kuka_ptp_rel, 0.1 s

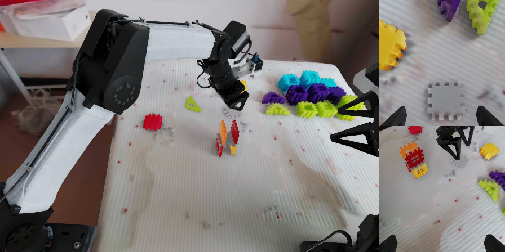R joints -30 73 52 -69 -49 -90, 233 -295 168, 38 66 -64, 87 -50 -1, 94. L joints -41 144 125 -44 10 19, 424 -102 50, 22 -42 -88, -89 -46 0, 76. Camera -99 22 501, 67 1 -75, 5 -100 3

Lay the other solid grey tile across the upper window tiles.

R: GRIP(94.6)
L: PTP_REL {A1 0.04, A2 0.17, A3 0.01, A4 0.15, A5 0.02, A6 0.03}
L: GRIP(75.8)
